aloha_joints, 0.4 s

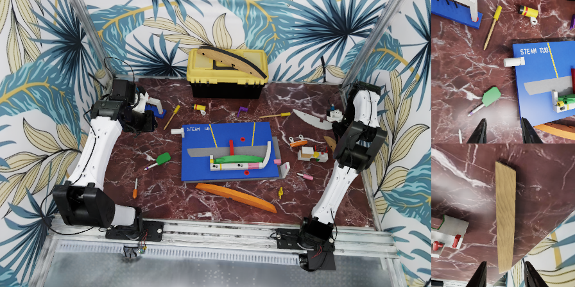R joints -21 133 122 -88 10 -43, 376 -477 81, -23 -10 -97, 39 -92 0, 36. L joints -2 76 78 -64 12 -7, 313 259 223, 42 -22 -88, -2 -97 24, 34. Camera -179 10 979, 50 2 -87, 5 -100 1
[-0.034, 1.335, 1.356, -1.118, 0.217, -0.125, 0.37, -0.366, 2.318, 2.127, -1.538, 0.182, -0.754, 0.39]

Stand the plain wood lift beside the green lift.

[-0.034, 1.335, 1.356, -1.118, 0.217, -0.125, 0.38, -0.372, 2.305, 2.045, -1.472, 0.185, -0.758, 0.39]
